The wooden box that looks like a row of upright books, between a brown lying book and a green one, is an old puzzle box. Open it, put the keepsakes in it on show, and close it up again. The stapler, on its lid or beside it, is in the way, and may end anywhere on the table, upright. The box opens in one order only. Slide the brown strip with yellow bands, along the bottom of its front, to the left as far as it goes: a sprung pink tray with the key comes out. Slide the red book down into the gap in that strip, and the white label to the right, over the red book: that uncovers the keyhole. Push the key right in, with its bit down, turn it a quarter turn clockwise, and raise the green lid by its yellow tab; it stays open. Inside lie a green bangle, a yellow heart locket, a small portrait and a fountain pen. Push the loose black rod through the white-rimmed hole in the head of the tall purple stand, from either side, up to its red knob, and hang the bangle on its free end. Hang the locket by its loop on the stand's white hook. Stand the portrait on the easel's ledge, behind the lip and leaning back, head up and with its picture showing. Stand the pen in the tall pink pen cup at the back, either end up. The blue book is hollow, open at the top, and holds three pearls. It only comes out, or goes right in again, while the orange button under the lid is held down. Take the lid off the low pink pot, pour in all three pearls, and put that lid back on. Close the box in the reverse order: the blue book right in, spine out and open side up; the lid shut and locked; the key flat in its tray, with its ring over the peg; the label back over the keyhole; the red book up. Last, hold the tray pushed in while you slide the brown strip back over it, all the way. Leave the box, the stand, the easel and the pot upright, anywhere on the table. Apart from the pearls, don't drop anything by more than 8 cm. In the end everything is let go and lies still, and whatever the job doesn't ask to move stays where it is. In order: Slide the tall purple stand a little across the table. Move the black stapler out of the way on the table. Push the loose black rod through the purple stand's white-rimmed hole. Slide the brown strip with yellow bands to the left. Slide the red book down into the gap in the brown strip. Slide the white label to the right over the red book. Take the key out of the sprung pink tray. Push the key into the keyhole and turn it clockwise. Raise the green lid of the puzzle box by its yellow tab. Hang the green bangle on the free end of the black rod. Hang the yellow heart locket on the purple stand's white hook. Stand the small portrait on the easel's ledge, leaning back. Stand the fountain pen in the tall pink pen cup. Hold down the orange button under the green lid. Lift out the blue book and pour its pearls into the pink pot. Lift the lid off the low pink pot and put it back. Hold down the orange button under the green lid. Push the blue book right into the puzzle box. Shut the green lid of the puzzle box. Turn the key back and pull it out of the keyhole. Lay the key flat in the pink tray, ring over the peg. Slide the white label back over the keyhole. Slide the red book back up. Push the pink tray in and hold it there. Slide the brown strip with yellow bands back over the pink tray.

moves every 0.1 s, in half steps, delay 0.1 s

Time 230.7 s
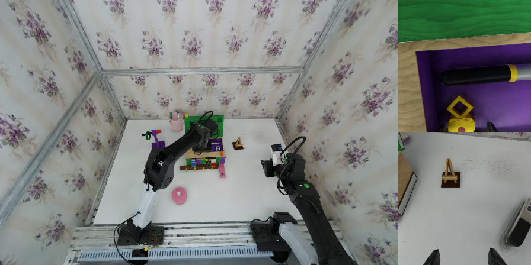C550 R588679353488559580599500515049 L507701382499596528600500502037

L497508503
L496508502
L496506502
L496506502
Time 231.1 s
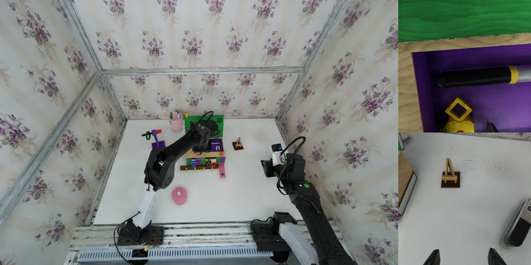C550 R588679353488559580599500515049 L508701383499596528600501502037

L496506502
L496506502
L496506502
L496504502
L497504500
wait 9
L497500500500500500462
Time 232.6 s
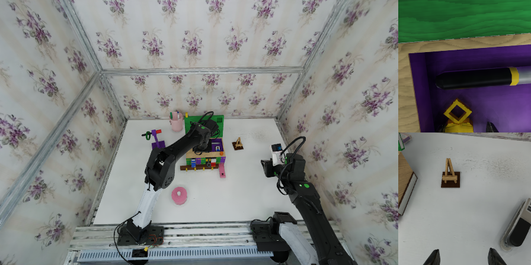C550 R588679353488559580599500515049 L508702383499596528600501503037

L497500500500500500462
L500500500501500498477
L502500501501500498477
L502500501501500498477
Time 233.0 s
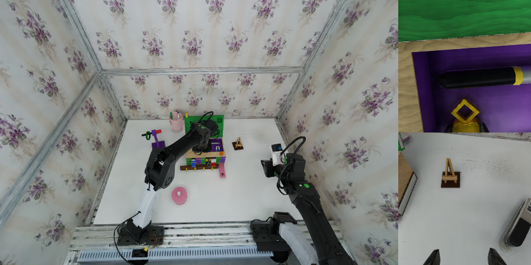C550 R588679353488559580599500515049 L507702383498596527600501503024

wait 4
R487502507496502502490 L502496501
R475502515492502501490 L502492501
R452502531486504501495 L500482500
R443498542482508501500 L502472501
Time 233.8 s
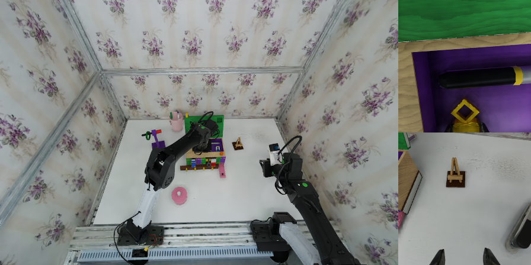C550 R582680355485562577598501519039 L507702383498596527600501503024

R444496544482512501500 L502464501
R446496544482516501500 L499448502
R448498543480520499500 L496442499504500498490
R444496544479518501500 L493436497504500501490
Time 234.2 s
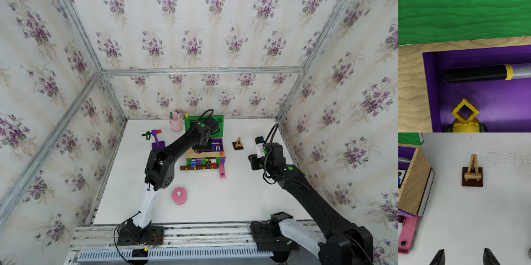C550 R568681363485572568598503518039 L507696383498596528600501503024

R464500532484518500500 L491448495
R466504529483516499500 L484454497510498500490
R458506530480516499500 L476464498514498501490
R440504539476512498500 L470462499517498501490
